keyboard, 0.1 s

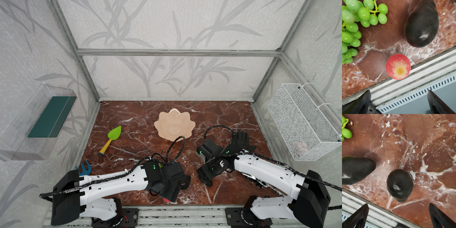R 188 794 294, -13 99 10, 84 6 53, 90. L -11 788 207, 17 99 4, 90 -14 -40, 84. Camera 893, 1 77 64, 100 -1 0

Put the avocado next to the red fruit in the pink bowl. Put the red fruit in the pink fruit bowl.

-
